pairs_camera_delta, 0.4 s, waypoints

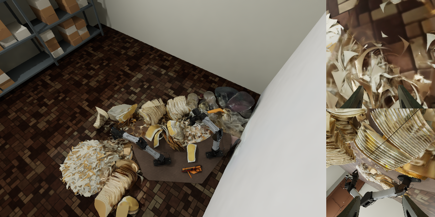R 266 163 1911, -69 42 58, 55 83 6, 61. L -564 331 1981, -50 23 84, 72 -42 55, 51. Camera 1973, 0 -55 -83

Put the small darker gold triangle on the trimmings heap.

R: position x=+0 y=+0 z=+0 rotation rx=+0.0 ry=+0.0 rz=+0.0 grip=+1 | L: position x=+129 y=-81 z=+131 rotation rx=-12.9 ry=+25.3 rz=+28.3 grip=+1
